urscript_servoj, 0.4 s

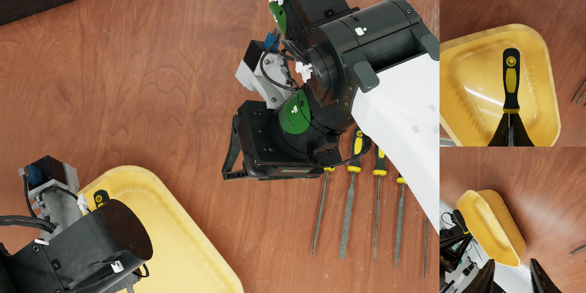R joints 34 124 115 -82 -32 13, 301 0 139, -30 43 -85, 26 -82 -51, 41. L joints -48 70 48 -49 -10 -81, 195 128 108, 33 -14 -93, 51 -81 30, 6. Camera 144 0 756, 28 5 -96, 18 -98 0
servoj([0.5903, 2.1631, 2.0143, -1.4226, -0.5554, 0.2212]) # right
rq_move(142) # right
servoj([-0.8463, 1.2239, 0.8443, -0.8500, -0.1688, -1.4084]) # left
rq_move(240) # left

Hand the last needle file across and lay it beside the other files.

servoj([0.7212, 2.2465, 2.1583, -1.3875, -0.5773, 0.3412]) # right
rq_move(139) # right
servoj([-0.7905, 1.0999, 0.7431, -0.7001, -0.0562, -1.2118]) # left
rq_move(255) # left
